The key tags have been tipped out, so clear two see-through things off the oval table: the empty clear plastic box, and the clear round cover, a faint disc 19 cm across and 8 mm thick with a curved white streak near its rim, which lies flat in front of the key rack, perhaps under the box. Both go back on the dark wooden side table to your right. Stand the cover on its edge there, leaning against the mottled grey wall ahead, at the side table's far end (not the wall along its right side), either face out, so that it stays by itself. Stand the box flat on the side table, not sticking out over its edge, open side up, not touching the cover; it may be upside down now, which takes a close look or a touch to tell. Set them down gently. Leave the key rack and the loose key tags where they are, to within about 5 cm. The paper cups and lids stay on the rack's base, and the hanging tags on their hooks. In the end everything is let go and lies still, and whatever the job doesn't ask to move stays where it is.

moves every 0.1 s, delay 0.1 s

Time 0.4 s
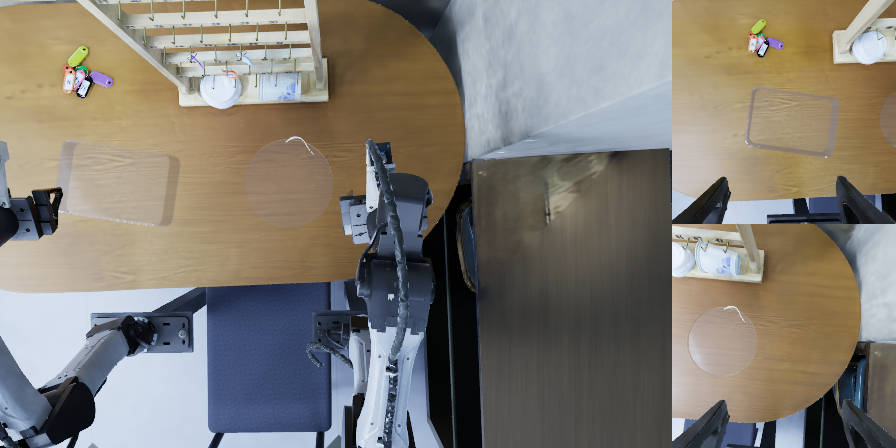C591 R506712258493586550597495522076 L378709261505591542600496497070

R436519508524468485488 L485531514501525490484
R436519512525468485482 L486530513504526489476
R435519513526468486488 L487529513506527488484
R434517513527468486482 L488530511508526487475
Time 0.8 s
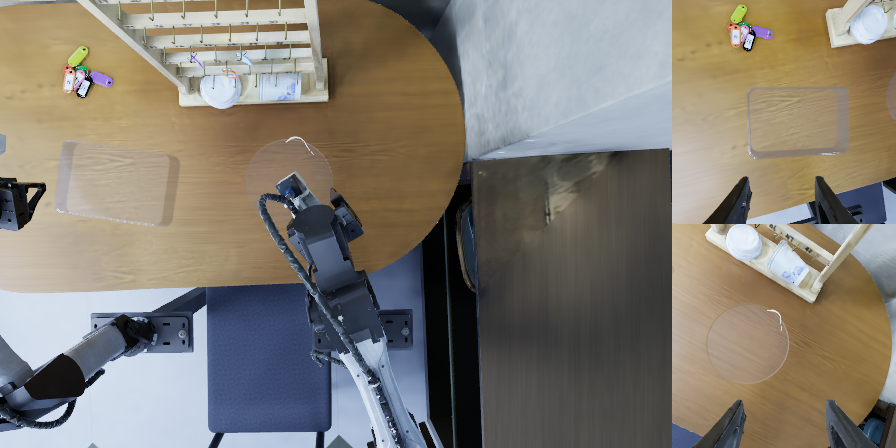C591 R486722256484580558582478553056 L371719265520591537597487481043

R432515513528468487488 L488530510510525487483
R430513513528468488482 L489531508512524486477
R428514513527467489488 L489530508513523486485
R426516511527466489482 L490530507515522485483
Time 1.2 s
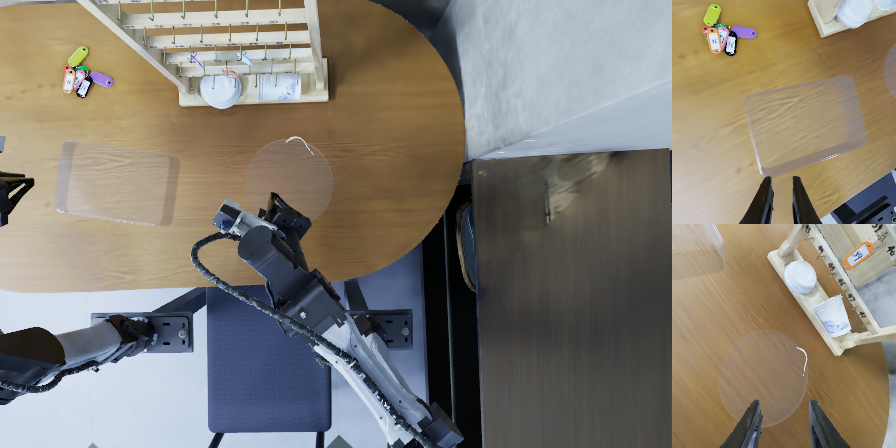C591 R462735256469570564547453574030 L363732268540585535588476458008

R424515509527465489488 L491529505516521485491
R425513508526465490476 L492528504518519485500
R427511507526466491482 L492528503519517484500
R438509506523471493495 L494527502520515484500
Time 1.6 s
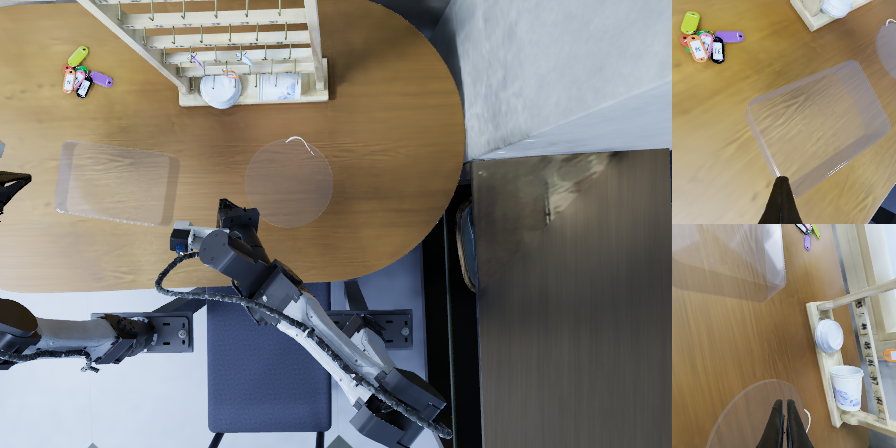C591 R443745257457565563515436576002 L357744269554576536577473442000

R446509503520474495500 L494526501521514484500
R456512502519479495500 L496521501521511486500
R462515502519482495500 L497517502520509487500
R470519501518486496500 L498509502517507489500
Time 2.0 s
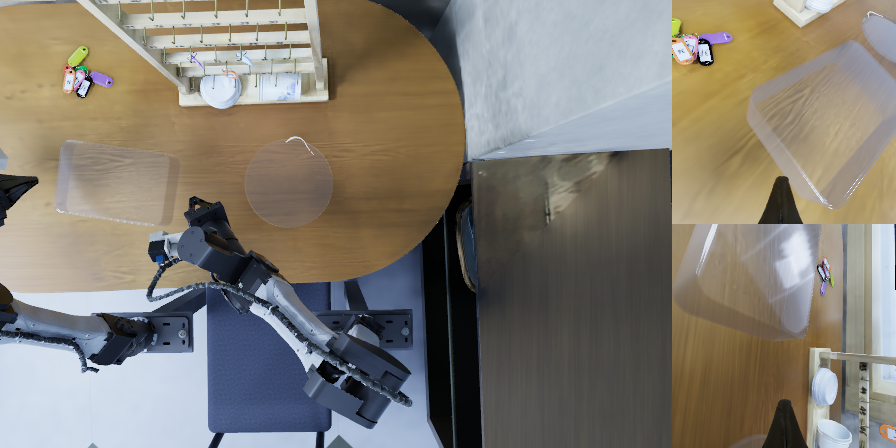C591 R428752259448559561490425565000 L353757269567563538565474429000

R478520502516490496500 L499504502515505490500
R486510503512494498500 L502496501510502491500
R490498503509497501500 L504490500506500491500
R494491503507499502500 L505487500503499492500
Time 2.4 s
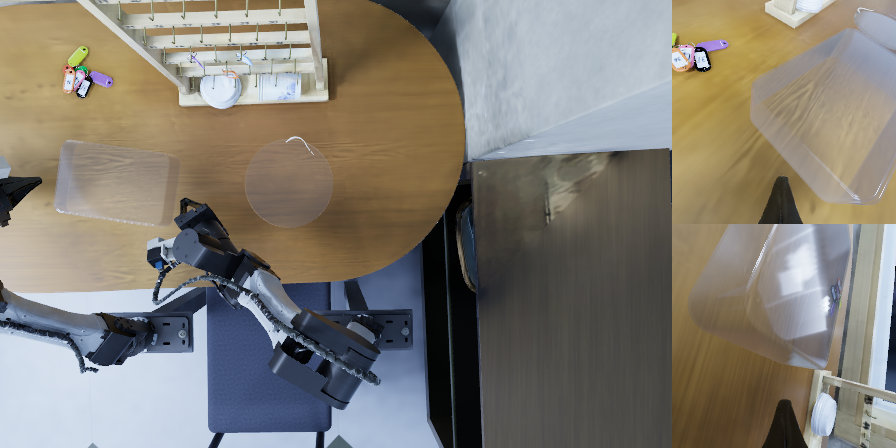C591 R422760259444556561478419554000 L352762269572556541559482421000

R496493501505499502500 L505487500502498491500
R498497500 L505489499500498491500
L505489499500497491500
L505491498499497492500
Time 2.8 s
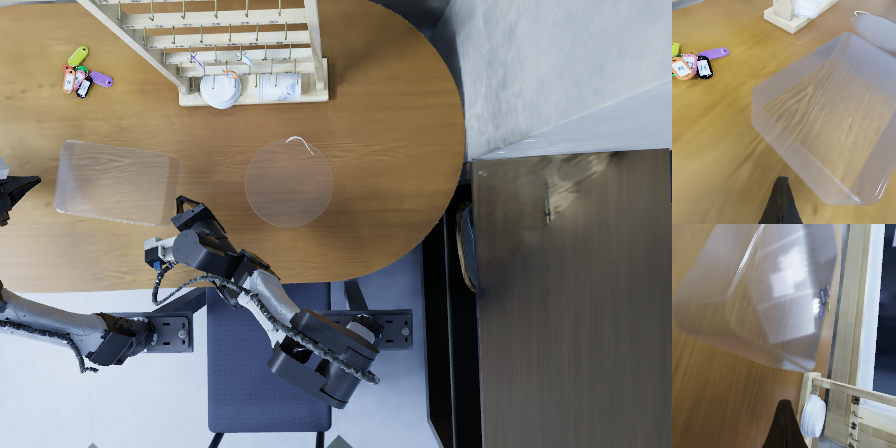C591 R421759259443553563479417551000 L352761270573554542558484420000

L505493498499498493500
L504496498498499495500
R500502500 L503498498498500497500
R500502500
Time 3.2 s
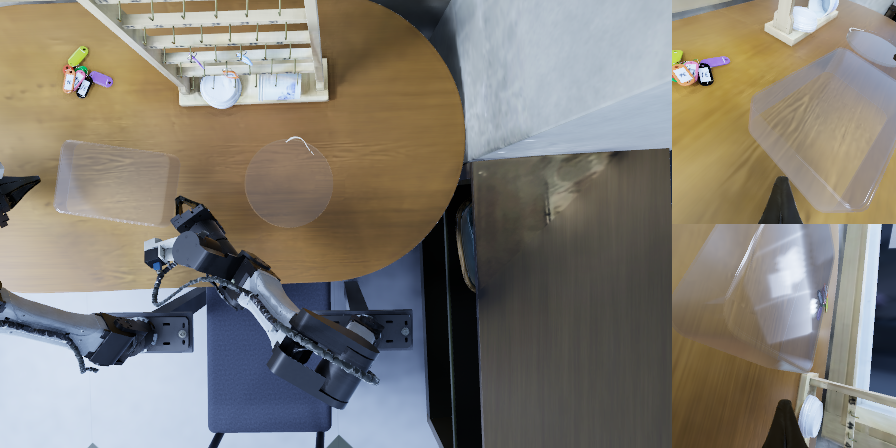C591 R421758259442551563480416550000 L353759269575550543559479422000

R500502500
R500502499
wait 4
R496512501 L502512499502500502500
R492523502 L504523498503501503500
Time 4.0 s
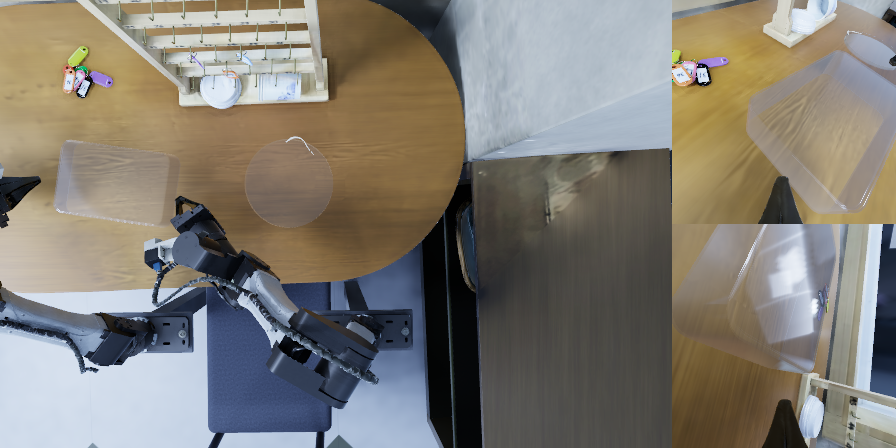C591 R421759259442552563479416550000 L353759269576549543559478422000

R493522502 L505523498503501503500
R491518503500499501500 L504524499504501503500
R490509504501499504500 L503524501504501504500
R489506504501499504500 L503523500503501503500
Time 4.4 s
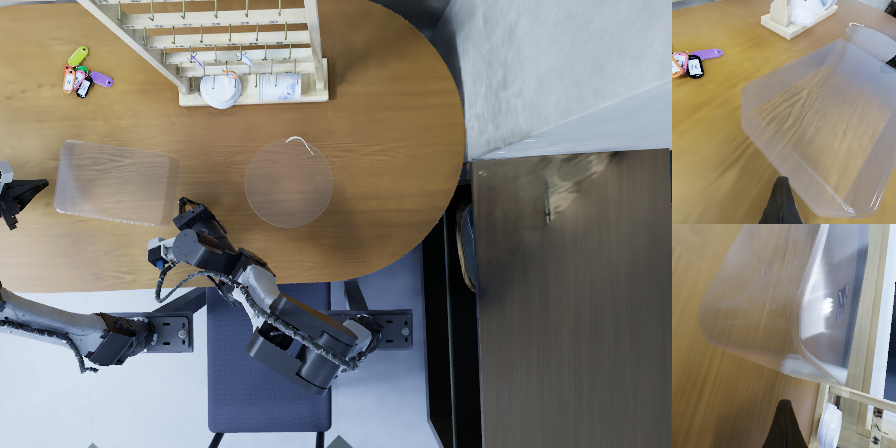C591 R420769259444555562476417551000 L355765268575550543558480421000

R487501504501499504500 L506517501503501502500
R485494504501499504500 L508510501502501502500
R481489504502499504500 L512506500
R480488504502500504500 L513503501
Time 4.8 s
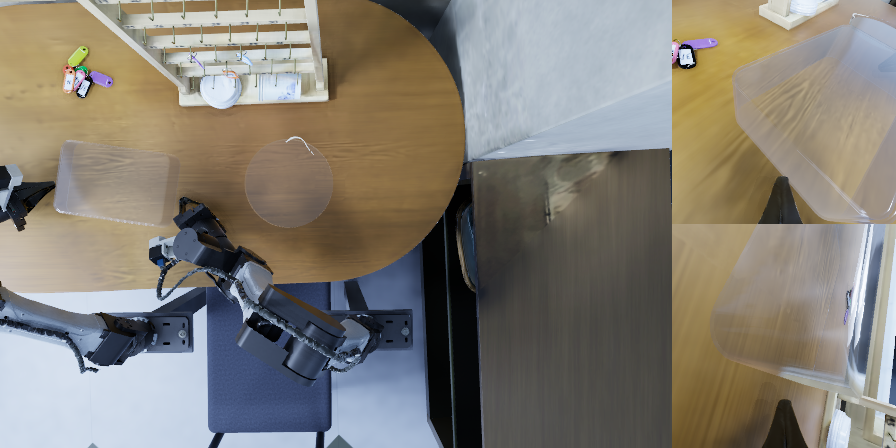C591 R418772259444555562476418551000 L356769267575550543558481421000

R482490504501500504500 L512500502502500502500
R487493504 L509496504503500503500
R487493505 L511493504503500502500
R484492504500500503500 L514494503
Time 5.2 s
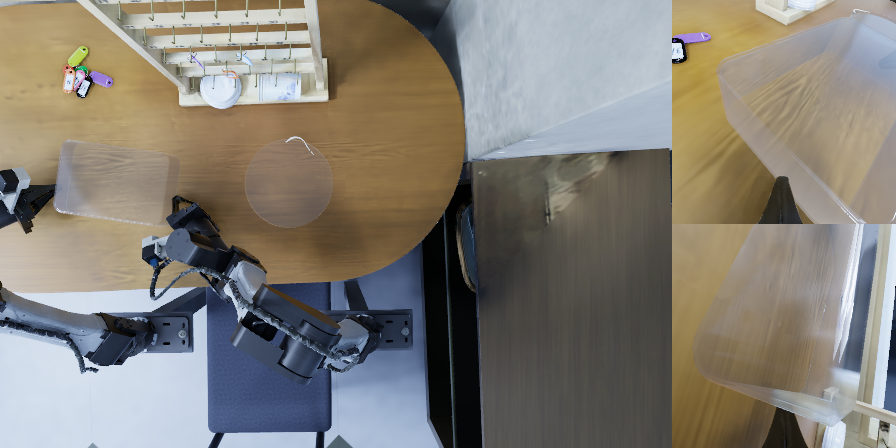C591 R416771260444554563476417550000 L357771266574550544559482421000

R482491503500499503500 L516494503
R482490502500498504500 L516494502
R482489500499497505500 L516494501
R482488498499497506500 L516495500498502498500
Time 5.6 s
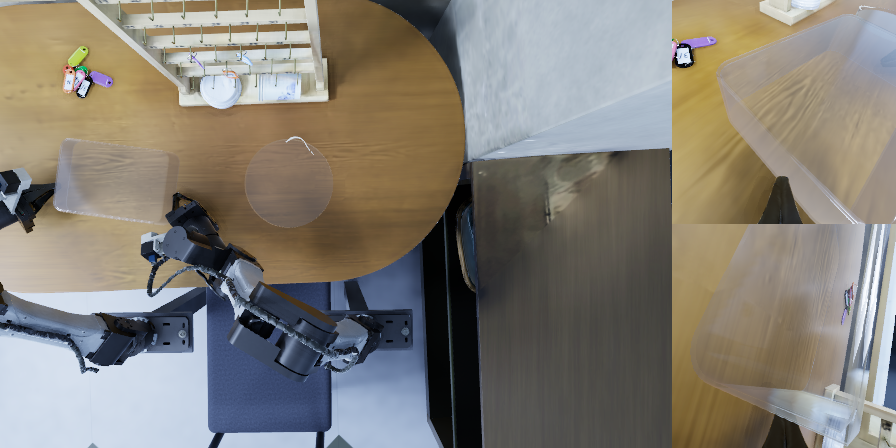C591 R416772262447555565476417550000 L357771267572551547561486422000

R482488498499497506500 L516495500498502497500
R482488498499496506500 L515495499497502497500
R481487497499496506500 L514495498497502496500
R481487497500496507500 L514495497497501496500
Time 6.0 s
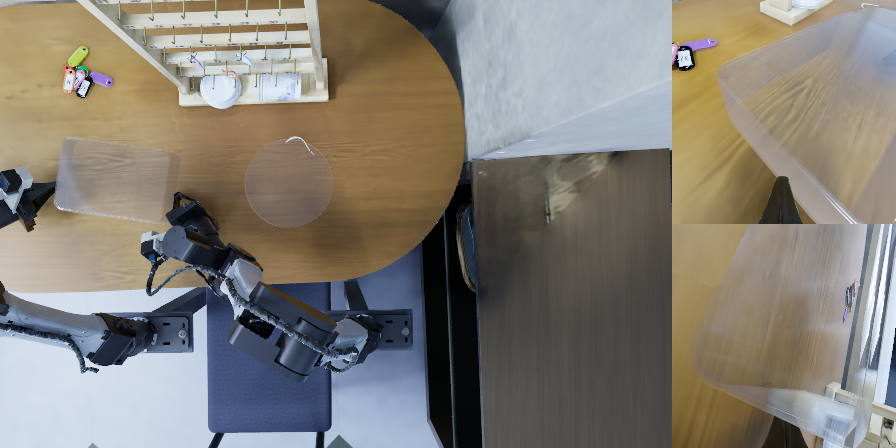C591 R416773262448555565476417551000 L358770268571552547561488421000

R481487497500495507500 L514495497497501496500
R481487497500495507500 L514495497497502496500
R481487497500495507500 L514495497496502495500
R481487497500495507500 L514496497496502495500
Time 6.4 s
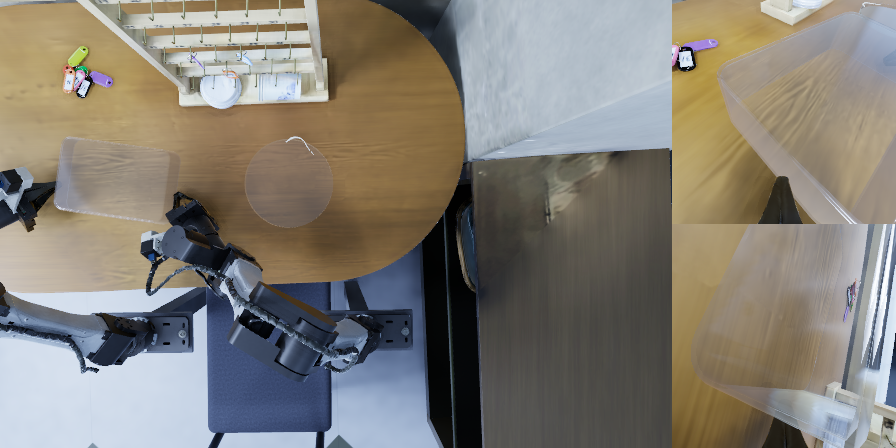C591 R416773262448556565476418551000 L358770268571552548561489422000

R481487497500495507500 L513496497496502495500
R484474496499495507500 L517482496496501495500
R488460496499495507500 L520469495495501495500
R493450495497495508500 L526459494494500495500
R496439496497496511500 L529456492493500494500
R501436498496497514500 L530462490491498493500
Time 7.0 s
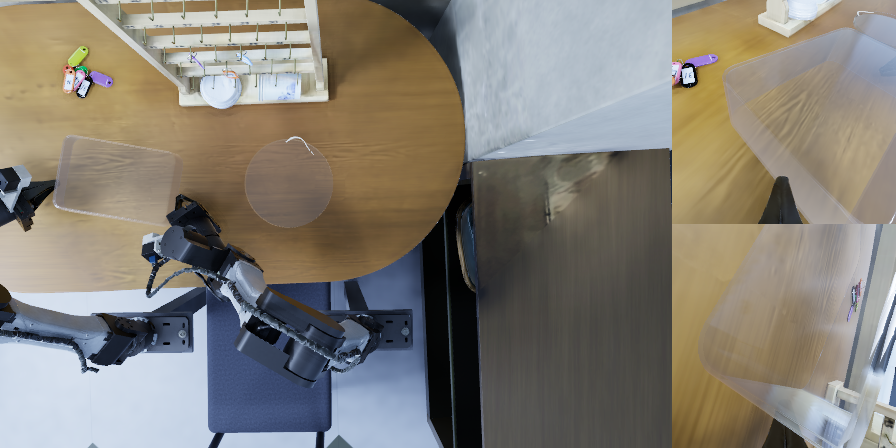C591 R419769260450560562473421554000 L361761268570553548561490421000

R505439498495498516500 L531469488489497491500
R513445496490500518500 L538473487484495490500
R519451492485500519500 L544475486481493490500
R526457489478502521500 L551476484476491490500
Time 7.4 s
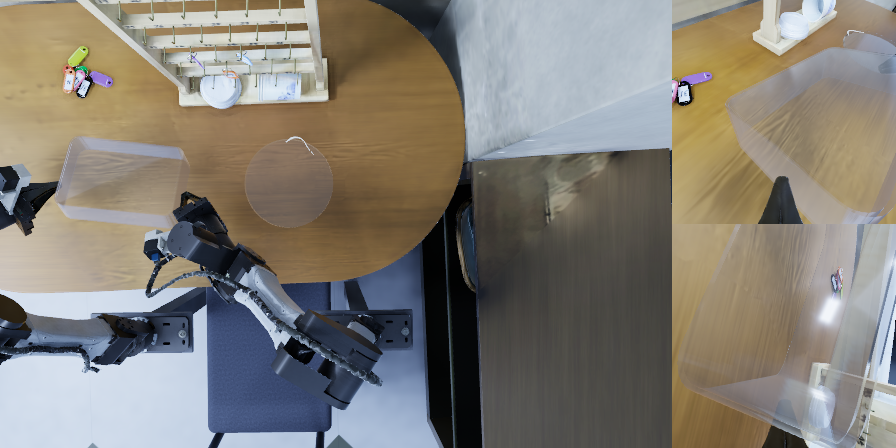C591 R427757261450561561482424562000 L369752266570554546564481425000

R528460486474503524500 L553479484473490491500
R526464482470504525500 L552484485471488491500
R524469479468504525500 L550489486470486492500
R522474476465505525500 L548492486469484492500
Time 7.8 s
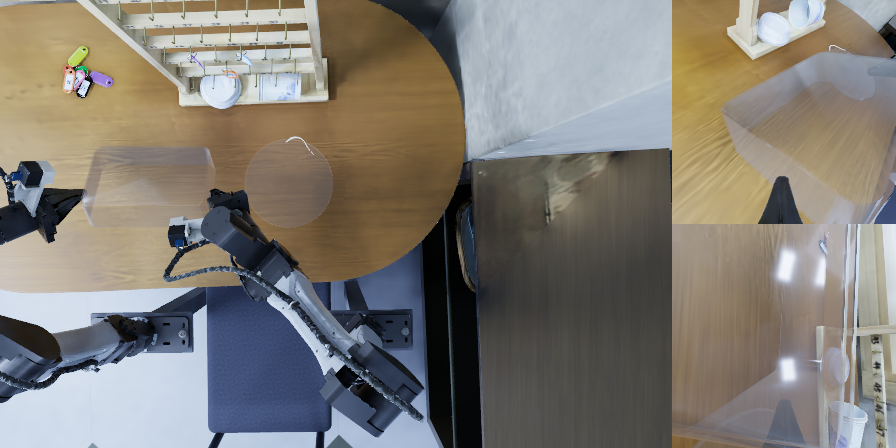C591 R443750262449568554504440580000 L385745261569561538568462438000

R521475476462506526500 L548493487468483492500
R519473476460508527500 L547493489466482492500
R517469478459509527500 L545494490466480492500
R511467479460511526500 L539496492466479493500
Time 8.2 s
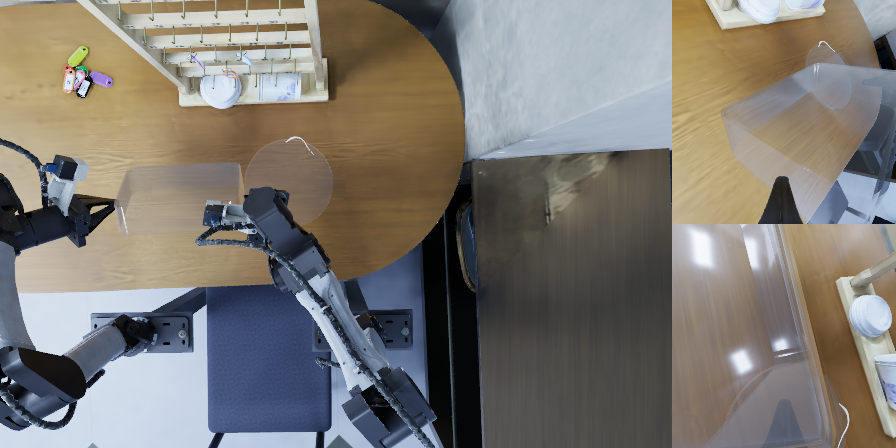C591 R457751259448576539527471592000 L399743257567569527573445458000

R508469479460512525500 L537497493466479492500
R505473477459512523500 L533497495467479493500
R503478476458512522500 L532496496468480493500
R501481475457513520500 L530494498470481493500
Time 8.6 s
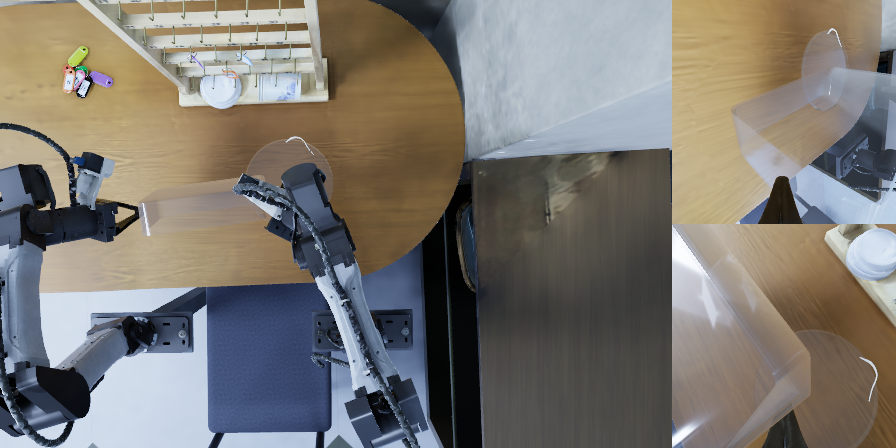C591 R468746259445580524553512584000 L411744252564576511576435497000

R500483473457514519500 L527492501472481494500
R495483473457515517500 L521491506474482494500
R492483474457516516500 L517491509475483495500
R487483474457517514500 L511491512477484495500
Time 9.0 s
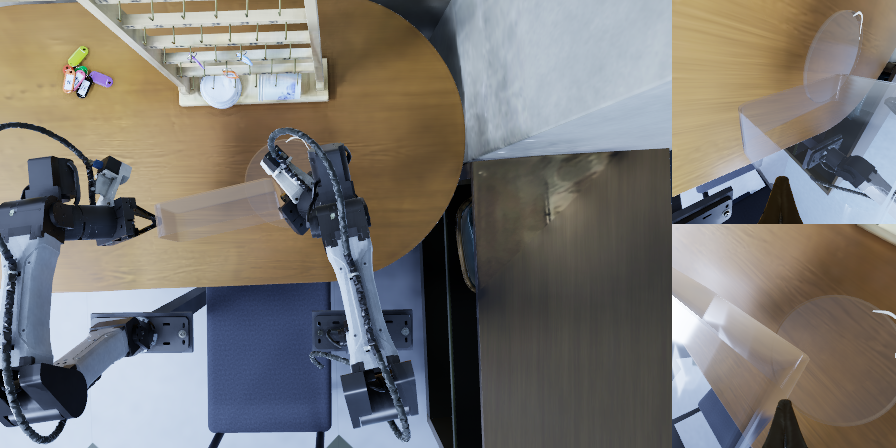C591 R473746258444582508568541561000 L416745248564577496574440530000

R484483475457518513500 L508491513479485496500
R483482475458518512500 L507492513480486496500
R483482476458519511500 L507492513481487497500
R484482476459519510500 L507493512481488497500
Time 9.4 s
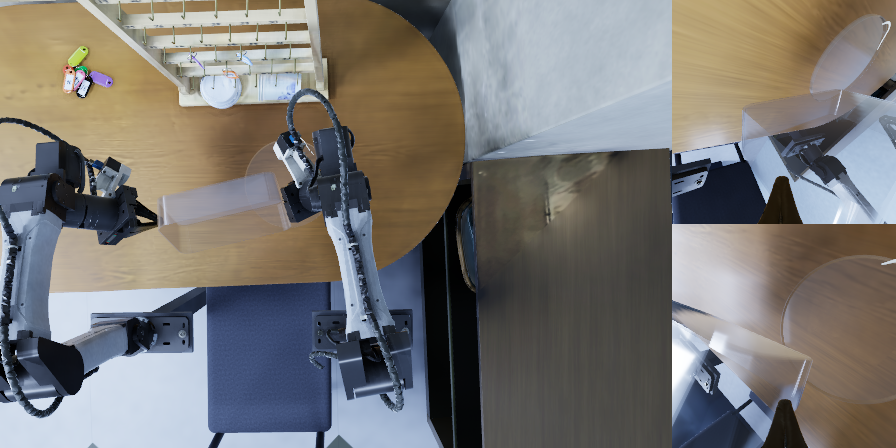C591 R473747258443582495576555534000 L417744248564576486570450551000

R483481477460520509500 L507494511482488497500
R483480478462520509500 L508495510482489498500
R483479480463520508500 L508496509482489498500
R482478481463520508500 L508496509482489498500
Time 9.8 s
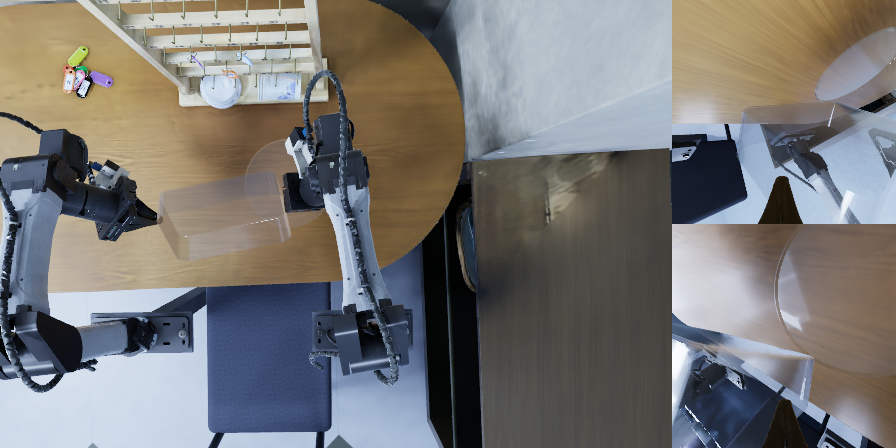C591 R474748257444580481582557498000 L416744249564573475565467569000

R482478482463520508500 L508496509482489498500
R482477482471515510500 L509495508488492497500
R481476482479511511500 L509494508494494497500
R481475483485507512500 L510493505497496496500
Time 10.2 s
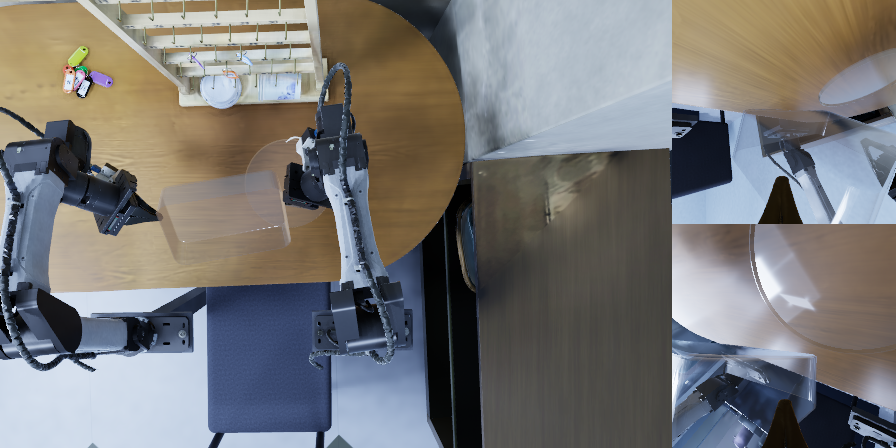C591 R474749256443578474582552477000 L416745250564571470561478576000

R481475485488505513500 L510493505498497495500
R481475486489504514500 L510493506499498495500
R481475487490504514500 L510493506499498495500
R480475487491504514500 L510493506499498495500
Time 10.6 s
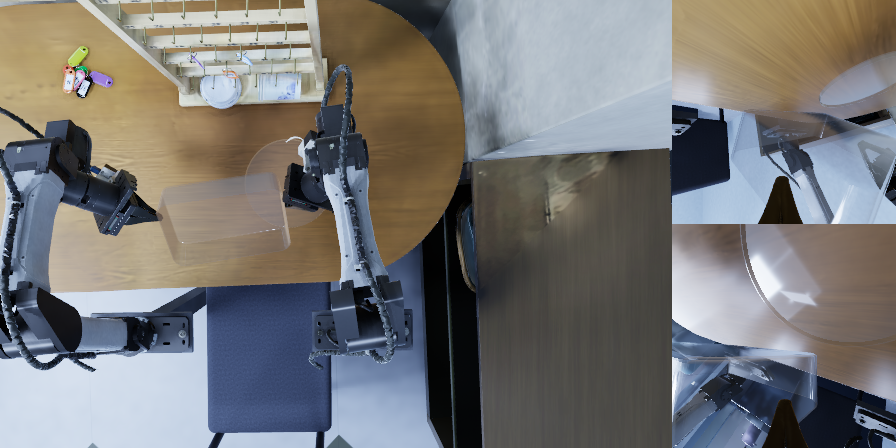C591 R474749255443578472582550473000 L416745250564571469560479577000

R481476488491504514500 L510493505499498495500
R481476488491504514500 L510493505499498495500
R481476488491503514500 L510493505499498495500
R480483491493502514500 L510503508504502493500
R480491493494501515500 L510514512509507491500
R480498496496500515500 L510524516514511490500
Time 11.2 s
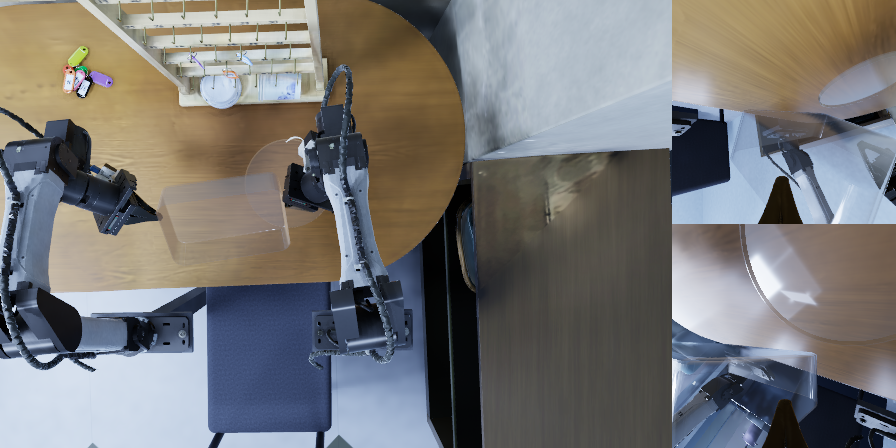C591 R474749256443578472582550473000 L416745250564571469561479577000

R480504497498498516500 L509531520519514489500
R481506498499497516500 L510531523525517488500
R481507498501496516500 L510529526530519488500
R482507500504495516500 L510524527533520488500
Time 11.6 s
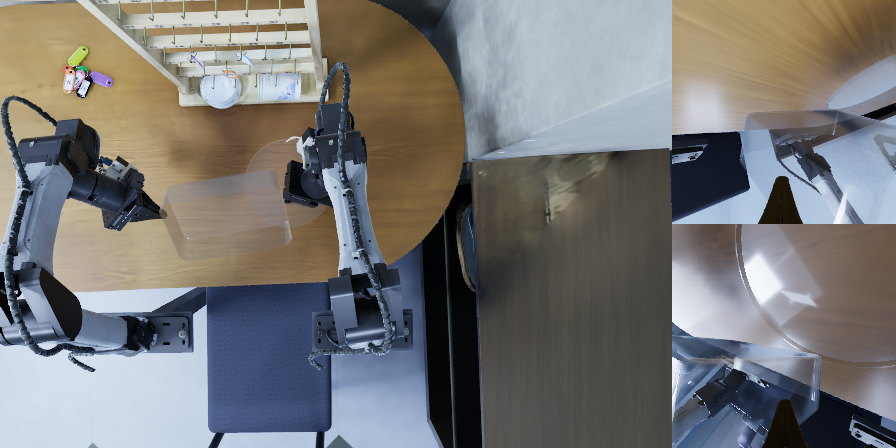C591 R473754258442577473582553477000 L416754251563571468569468565000

R483510500506493515500 L511520527535521488500
R484510501510491515500 L511517527535521488500
R485510502513489514500 L511516527535521488500
R486510504516488514500 L512515528536521488500
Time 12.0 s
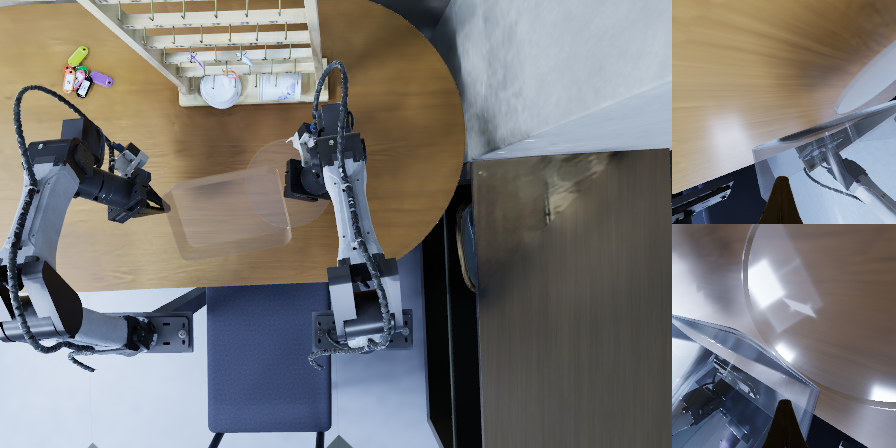C591 R472760261440577478580559488000 L415761254561574473578451539000

R486510506518487513500 L512515529536521488500
R486511506519486513500 L512514529537522488500
R487511507519486512500 L512513529537522488500
R486508505517487512500 L512511527534521488500
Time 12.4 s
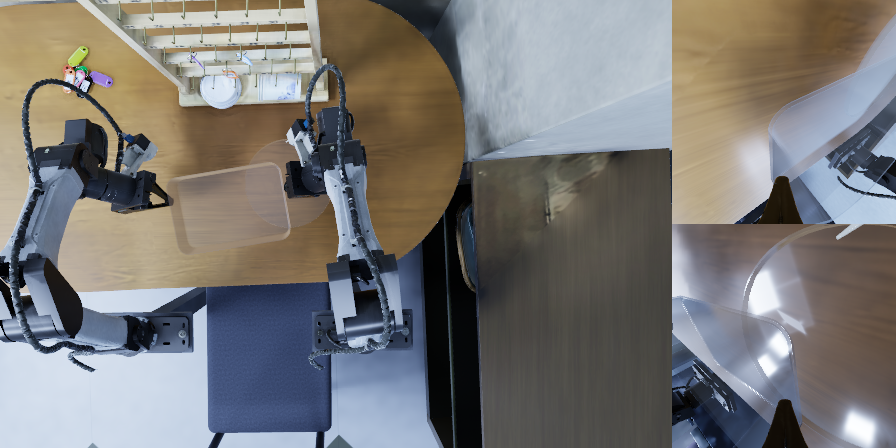C591 R472766264439578486578562508000 L415766258561577480579440509000

R486506504515488512500 L512509526532519488500
R491501500509490511500 L507505524525514489500
R496498496504493510500 L502502522519509490500
R501494492500494509500 L497499520515505491500
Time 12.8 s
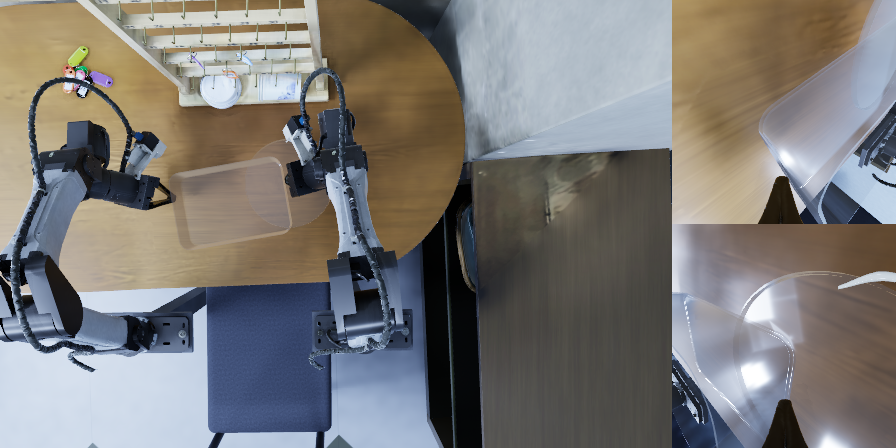C591 R472770268439579493575561525000 L415769260561578484576437484000

R505492490498496508500 L492496520512502492500
R510491489497497507500 L487494519511501494500
R514490488496498505500 L481493517509500496500
R512491488495498504500 L483495514507500498500
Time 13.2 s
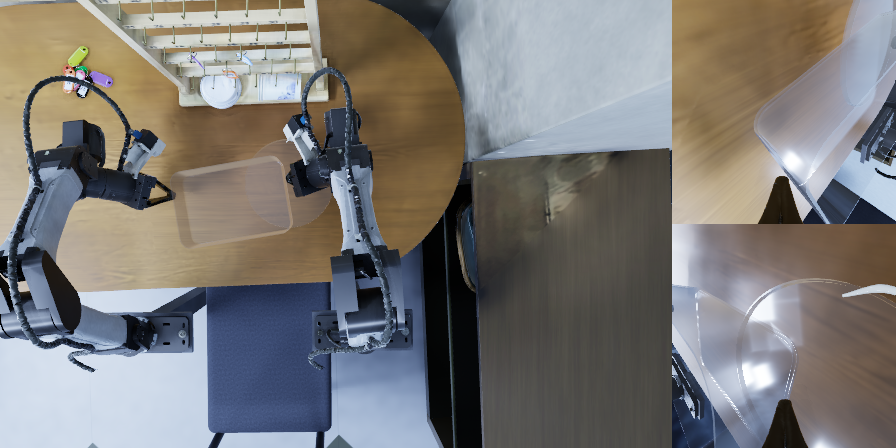C591 R474769269435576494571563530000 L415768261566574487571433478000

R508492489495499503500 L488499511506500499500
R503493490496499503500 L492502510505500500500
R502494490495499502500 L493503511505500500500
R501494490495499502500 L493503511505500500500
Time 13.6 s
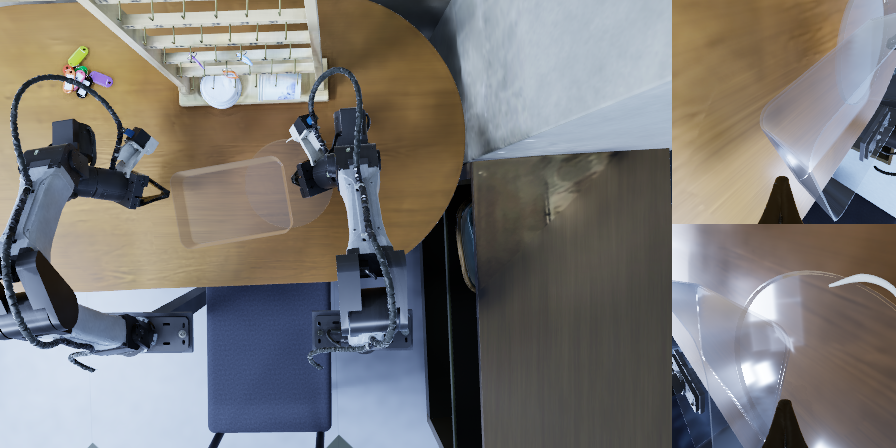C591 R476768268434575493570564530000 L413767262567573488570432476000

R502494490495499502500 L493503511505499500500
R502495492496500502500 L493502510504499501500
R502496494497500501500 L494501510504499501500
R501497496 L497501508504500501500
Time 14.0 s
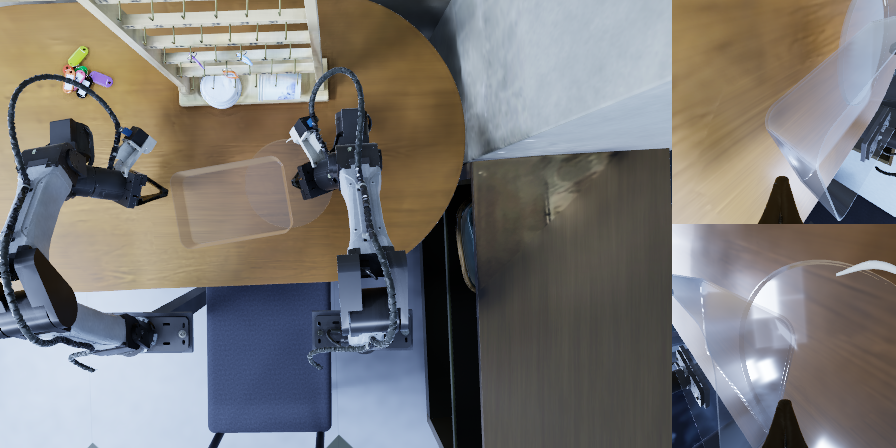C591 R476767266433574490569566528000 L412767263567573490570433476000

R500498498 L498502505
L499501502
hold
R500499502
